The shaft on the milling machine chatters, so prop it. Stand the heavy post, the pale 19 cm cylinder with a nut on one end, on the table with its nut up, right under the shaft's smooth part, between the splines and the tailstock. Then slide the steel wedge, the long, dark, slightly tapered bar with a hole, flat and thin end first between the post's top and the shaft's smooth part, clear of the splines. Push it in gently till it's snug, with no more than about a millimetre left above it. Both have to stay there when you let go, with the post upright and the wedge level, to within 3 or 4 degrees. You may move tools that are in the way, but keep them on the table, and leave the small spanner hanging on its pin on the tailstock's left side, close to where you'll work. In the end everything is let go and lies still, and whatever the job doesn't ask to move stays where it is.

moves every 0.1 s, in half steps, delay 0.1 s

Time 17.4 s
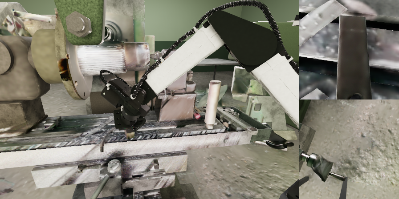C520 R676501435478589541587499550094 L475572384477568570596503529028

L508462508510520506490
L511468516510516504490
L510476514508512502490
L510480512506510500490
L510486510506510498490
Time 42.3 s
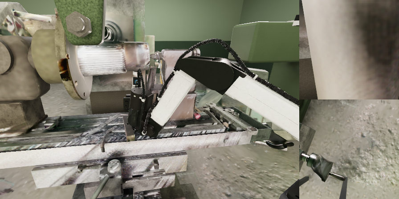C520 R676501435478589541587499550094 L485552416493491599600504508037

L490508506
L490512506500496498490
L492516506498496498490
L492518506
L494512506498496498490
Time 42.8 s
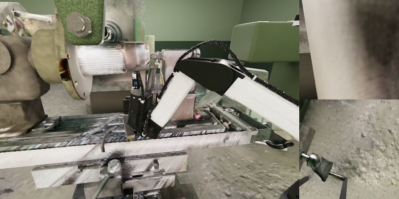C520 R676501435478589541587499550094 L485554416492492599600502508037

L494504506
L494498506
L494496506502496504490
L494494506502496504490
L496494506502496506490
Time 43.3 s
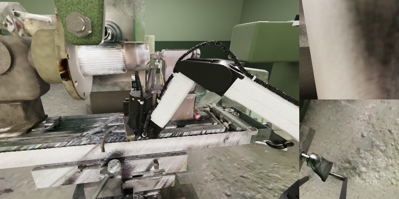C520 R676501435478589541587499550094 L485556416492494599600499508037

L496494506502498504490
L498494506
L500494504
L502496502
L502496500
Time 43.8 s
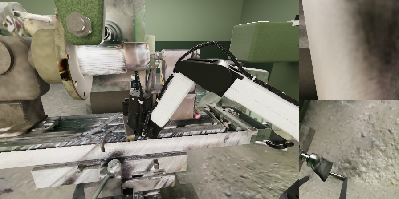C520 R676501435478589541587499550094 L484556417490494599600500510037

L502496500
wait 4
L502496500
hold
hold
L502528498496500494490
L500558496489500484490
L502556496489500484490
L502552496489500484490
L504552496491500484490
L504552496491500484490
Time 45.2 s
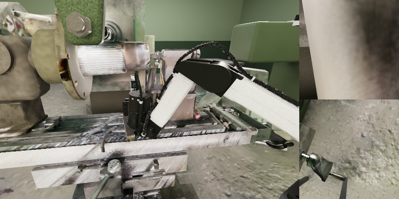C520 R676501435478589541587499550094 L484556417490494599600500510037

L504552496491502484490
L504552494491500484490
L504552496491500484490
L504550494491500484490
L504550494490500486490
L504550494490500486490
L504548496490500486490
L502524498496500492490
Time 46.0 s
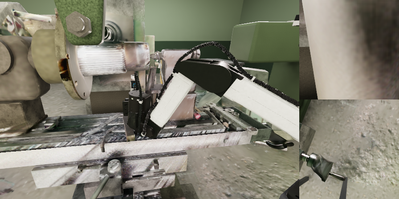C520 R676501435478589541587499550094 L484556417491494599600500509037

L500498498500500500490
L498498498500500500523
L500500498500500500523
L500500500500500500521
L504512498498500494500
L504520498496500490500
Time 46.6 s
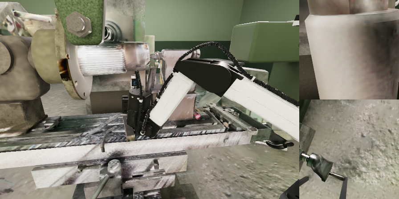C520 R676501435478589541587499550094 L483554418491492599599505510059

L504522498494500488500
L505520480494500488500
L505518464494500488500
L508514450494500488506
L506498440496500494506
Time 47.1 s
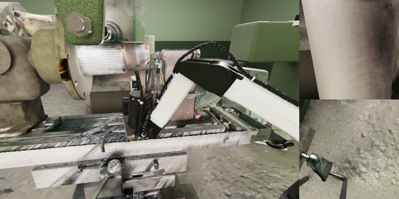C520 R676501435478589541587499550094 L484557416490494599599503511060

L500480426490500502500
L501468418482502507500
L501476412474504507494
L503496410466502501494
L509520422466504493500
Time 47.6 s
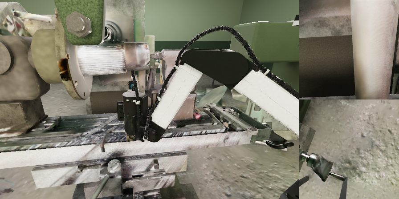C520 R676501435478589541587499550094 L480554400484501599598507516061

L519540423464504485495
L525544419465504481495
L529538417467502479500
L531522411469502479495
L535512413471502479495
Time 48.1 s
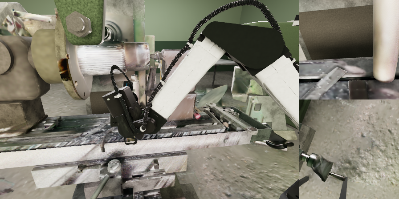C520 R676501435478589541587499550094 L477557384479521595597511520054

L537506421473500479500
L534502443481502481500
L530496455483502481495
L527490461487502484495
L525486463489500484500
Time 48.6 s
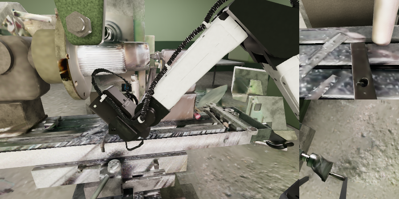C520 R676501435478589541587499550094 L479559371478537590598507521047

L525480465490500486500
L523478471494500488500
L521476477496500488500
L521476479496500488500
L521474479496500490500
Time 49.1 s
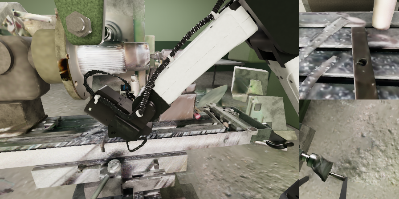C520 R676501435478589541587499550094 L480559366478545587597505522046

L519474479498500490500
L519472485500502490500
L518474491502502492500
L518476497502502492500
L520478499504502492500
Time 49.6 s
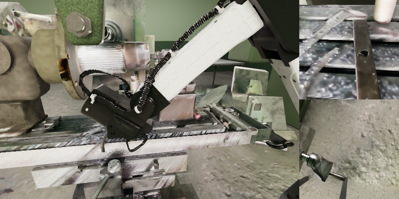C520 R676501435478589541587499550094 L480559363477548585597505524046

L520476499504504492500
L520476499504504492500
L516478501504504492500
L512482500506502494500
L508488502506502496500
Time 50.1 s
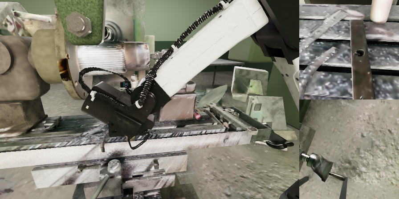C520 R676501435478589541587499550094 L481557362479549585597503523046

L506496502
L504500502
L504504502
L502504500
L500504500
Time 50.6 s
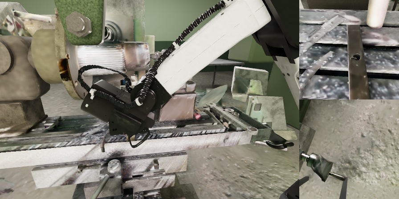C520 R676501435478589541587499550094 L482555362480547586598501522046

L500506500
L500506500
L500506500
L500506500
L500504500
L500506500
L502528512494498498500
L503550522488498496500
L503548520488498498500
L503560526486496498500
L503568526486496496500
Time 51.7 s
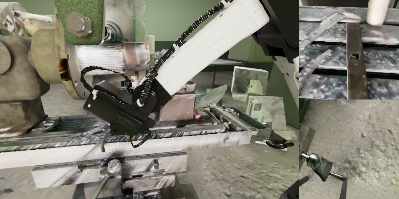C520 R676501435478589541587499550094 L482557364480549585597501523046

L501572524486496496500
L495570520490496498500
L495574516494496496500
L498576512494496496500
L500570510496498496500
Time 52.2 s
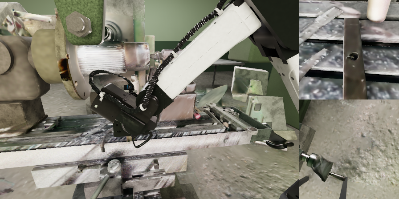C520 R676501435478589541587499550094 L483562367479551583597502524046

L500562512
L498560512500500498500
L500560512
L504562512502500496500
L506554512
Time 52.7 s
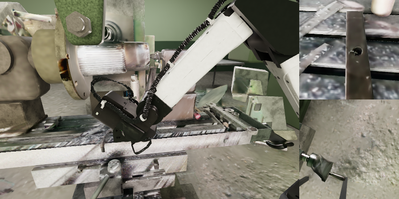C520 R676501435478589541587499550094 L482566367477550583597503525046

L506546512
L506540512
L508538512
L510540512
L510540512
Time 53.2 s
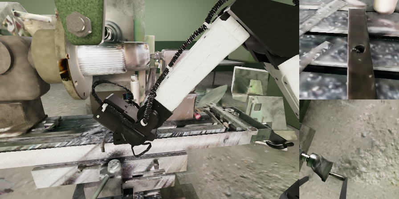C520 R676501435478589541587499550094 L481568368476550584597503526046

L512536510500502494500
L508522506
L502506502
L496496500
L496496500
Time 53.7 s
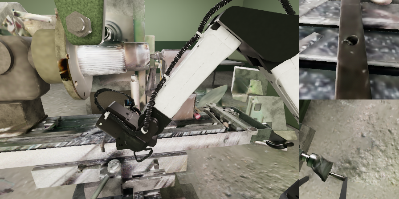C520 R676501435478589541587499550094 L483573369479550584597500525046

hold
hold
L498498500500500500460
L498498500500500500460
L498498500500500500472
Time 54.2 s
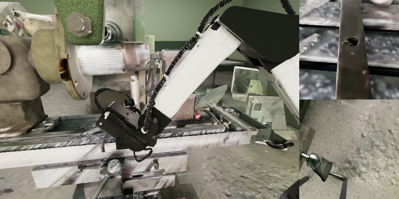C520 R676501435478589541587499550094 L483573369478550584597500525028

L498498500500500502472
L498498500500500500472
L496480502502502506490
L494460506506504510490
L490442508510506514490
L488424510513508518490
L486406512515510521490
L484390511517512525490
L484374501517510525490
L484358489517510523490
L489342482515510523490
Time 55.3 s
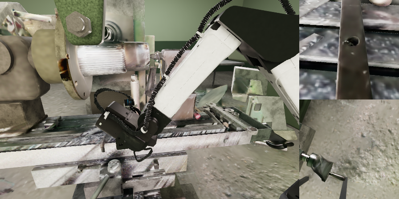C520 R676501435478589541587499550094 L483573369479550584597499525029

L486344486515510527490
L482348493517510533490
L478354505517512537490
L476356513519512541490
L474356513519512541490
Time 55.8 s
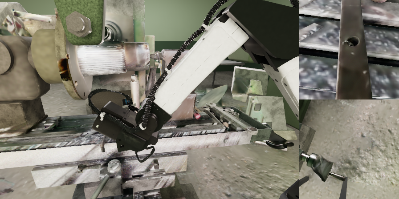C520 R676501435478589541587499550094 L485571365482553583596492526029

L472354513519512543490
L474360513519512541490
L484358501517510533490
L510364496515508523490
L534378491514504512490
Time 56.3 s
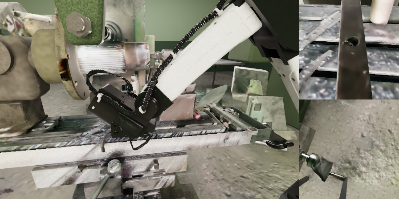C520 R676501435478589541587499550094 L481555365476546585597507524029

L552396492510502504490
L566414494510500496490
L578436495506498486490
L580448493505494480490
L580456489503490476490
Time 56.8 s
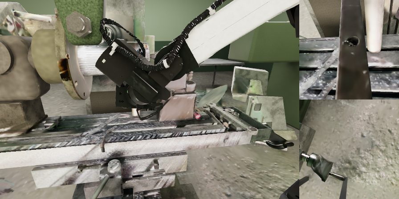C520 R676501435478589541587499550094 L488533363472541587596514524029

L581456485501488474490
L579458483499484472490
L575462480497482472490
L553488484497484474490
L530514487497488476490
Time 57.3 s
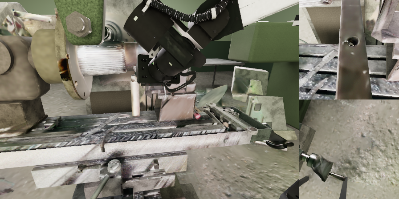C520 R676501435478589541587499550094 L500519361470542586595510528029

L512538490497490476490
L504546492497490478490
L502542492499492482490
L502538494499492484490
L500532494498494488490
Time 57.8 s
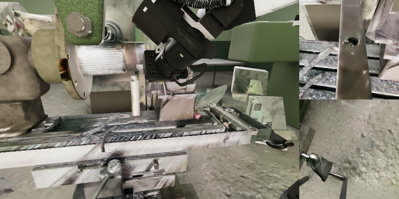C520 R676501435478589541587499550094 L503519361470544585595505531029

L496520498498496494490
L496508500
L496506502
L498504502
L498504502
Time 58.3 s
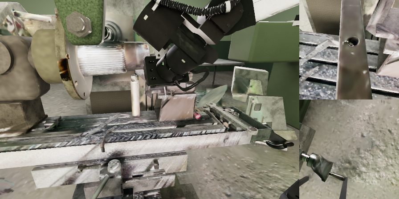C520 R676501435478589541587499550094 L504522360470546583594501534029

L498504502
L496502502
L496502502
L496502502
hold
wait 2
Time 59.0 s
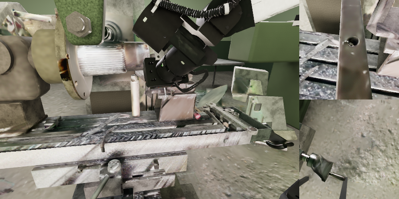C520 R676501435478589541587499550094 L503522360470547583594501534029

hold
hold
hold
L496500514
L491500526
L485498536498500500490
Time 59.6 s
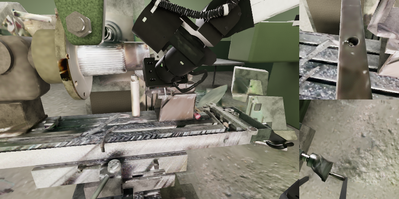C520 R676501435478589541587499550094 L502522360470546583594502534029

L483496543
L481490543496498500490
L475480537496496504490
L469472531496494508490
L465464529498494512490
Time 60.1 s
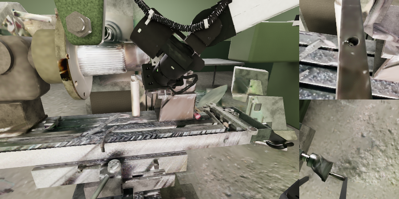C520 R676501435478589541587499550094 L502527368474549583595497531029

L465462531500494512490
L467464531500494512490
L467466531500494512490
L469468529500494512490
L469466521502494512490
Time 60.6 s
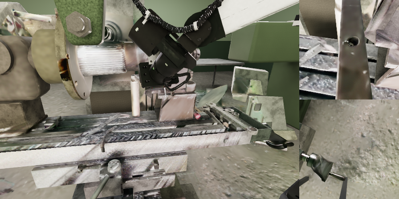C520 R676501435478589541587499550094 L501527373474550583595498531029

L471466517502494512490
L471466517502494512490
L473466517502494512490
L473470519502496512490
L473474521500496510490
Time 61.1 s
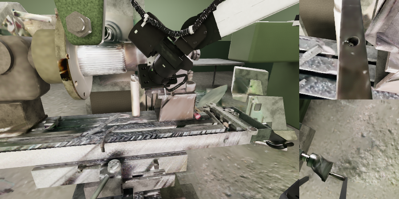C520 R676501435478589541587499550094 L500528375474550583595496532029

L473474519500496510490
L475470517500496512490
L476466513502496514490
L476462511502496514490
L476462509502496514490
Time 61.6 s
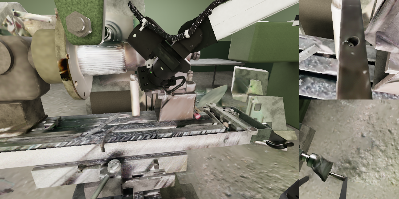C520 R676501435478589541587499550094 L500530376476551583595495531029

L476462509501496516490
L476462511501496516490
L476462509502496514490
L480466507502496514490
L486476504502498510490
L494492500
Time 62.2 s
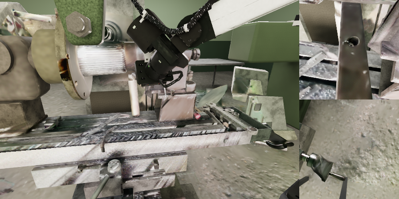C520 R676501435478589541587499550094 L496525378471548583594501533029

L502504496
L502504496
L502504496
L504504496
L504504496
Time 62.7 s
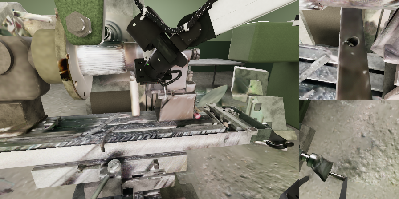C520 R676501435478589541587499550094 L496525378470548583594501533029

L504504498
L504504498
L504504498
L504502498
L504504498
L504504498
L498504506
L492504514
L487502522
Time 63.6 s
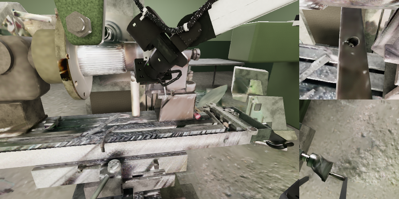C520 R676501435478589541587499550094 L496525378470548583594501533029

L483502529
L481502535
L481504535500498498490
L479502535
L477500535
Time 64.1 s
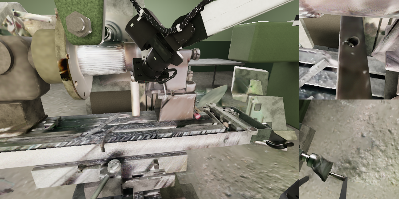C520 R676501435478589541587499550094 L495525383471549582595501532029

L475496537502496504490
L473496535502496504490
L471496537502496506490
L469494537502496506490
L469494537502496506490
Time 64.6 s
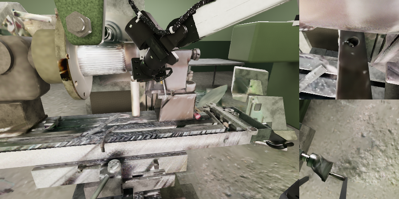C520 R676501435478589541587499550094 L493525389472549582595500532029

L469494537502496506490
L469494537504496506490
L469494537504494506490
L469494537504494506490
L469492539502494508490
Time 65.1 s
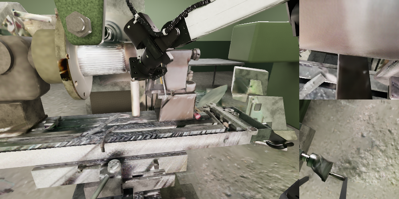C520 R676501435478589541587499550094 L491525395472549582595500532029

L469492535502496508490
L469492533502496508490
L471492527504494508490
L473492525504494506490
L475492523502494508490
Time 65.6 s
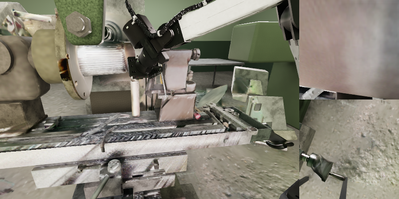C520 R676501435478589541587499550094 L489525400472549582595500532029

L473490525502494508490
L479494519502496506490
L488496512
L492498506502498502490
L496500504
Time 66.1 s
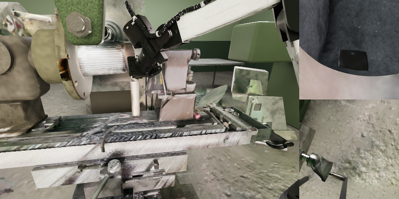C520 R676501435478589541587499550094 L488525402471549582595500533029

L496500504
L496500504
L496500506
L496500506
L496500504
L496502504
L496500502
L496502502
L496500500
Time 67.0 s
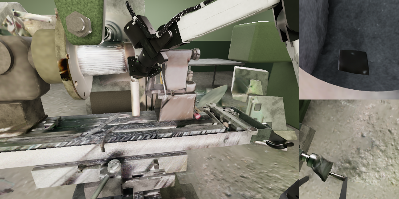C520 R676501435478589541587499550094 L488525403471548583594500533029

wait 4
L502524494494498492490
L506550488489496484490
L506550488489496484490
L506548488490496486490
L506548488490496486490
L506548488488496486490
L506548488488496486490
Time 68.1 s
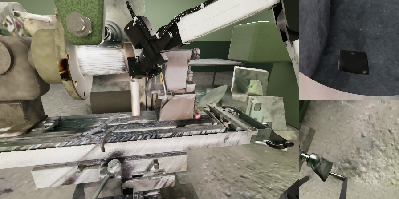C520 R676501435478589541587499550094 L488525403470548583594501533029

L506548488488496486490
L506546488488496486490
L506546488488498486490
L506546488488498486490
L506544488488498486490
L504524492494498492490
L500502498498500498490
L500502498498500498538
L500504498498500498538
L500504498498500498531
L500504498
L500504498
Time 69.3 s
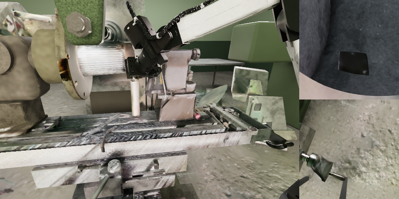C520 R676501435478589541587499550094 L488525403470548583594501534065

L500504498
L500504498
L505504482498500498507
L509504466498500498507
L518506455500500498510
L524506443500500498506
L532494435512500504505
L538474437522502513500
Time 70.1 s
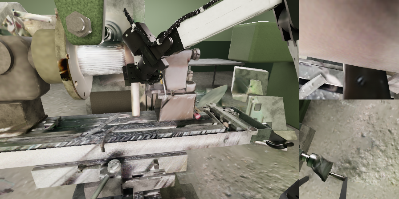C520 R676501435478589541587499550094 L488532397470551581593498536077

L542460435537504523500
L536450435547502530500
L536450435555502532500
L536446437557502534500
L534438445555504536500
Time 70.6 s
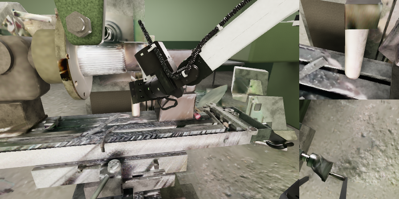C520 R676501435478589541587499550094 L495538382465536586592496540078

L532430453551504536500
L529426463545506536500
L527440477533508527500
L525462479525508519500
L525482479522506511500
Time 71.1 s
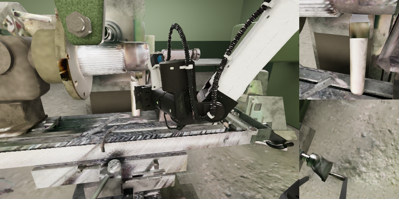C520 R676501435478589541587499550094 L498532373460507591591501540078

L525494477518504507500
L525500477516502505500
L523498479514502504500
L521498481514502504500
L521500479514502502500
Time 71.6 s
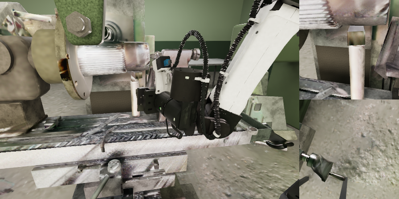C520 R676501435478589541587499550094 L500531369460496592592503540078

L519500481512502500500
L518500487508502498500
L514498492506502498500
L514502494504502496500
L512508494502502494500
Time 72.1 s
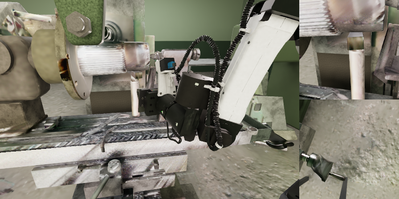C520 R676501435478589541587499550094 L501530367461489591591504540078

L510512494502502492500
L508510494500500492500
L504508496
hold
hold
